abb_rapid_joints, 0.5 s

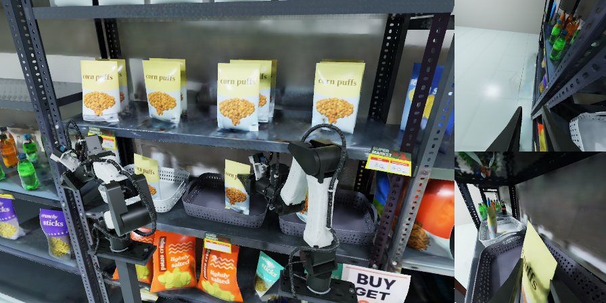R joints 33 96 24 73 -23 1, 307 -33 172, 56 83 0, 83 -56 -1, 29. L joints 52 31 29 -31 -34 -25, 63 543 198, -1 89 -45, 100 5 8, 30. Camera -597 -207 675, 89 23 -40, 25 -97 0
T_ROB_R: MoveAbsJ [32.7,96.4,23.6,72.8,-23.0,0.8], vmax, fine, tool0;
T_ROB_R: g_MoveTo 29.0;
T_ROB_L: MoveAbsJ [52.1,31.4,29.4,-30.8,-33.9,-25.2], vmax, fine, tool0;
T_ROB_L: g_MoveTo 30.4;

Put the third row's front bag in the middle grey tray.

T_ROB_R: MoveAbsJ [32.3,96.3,23.1,73.2,-24.6,1.0], vmax, fine, tool0;
T_ROB_R: g_MoveTo 63.9;
T_ROB_L: g_MoveTo 30.0;
